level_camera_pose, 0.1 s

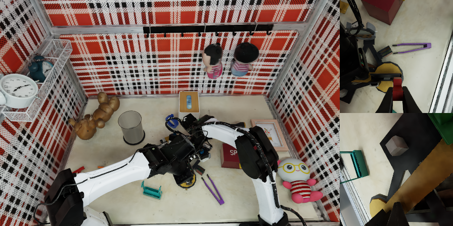R 43 839 403, -46 82 -34, 48 56 67, 0. L 67 733 317, 49 85 18, 36 0 -93, 11. Camera 898, -1 77 64, 100 1 0
R511710351454582466548556567000 L517683329549585518536500407011

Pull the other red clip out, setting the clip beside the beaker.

R513712351458585467551552569000 L516683329549585518535500406000
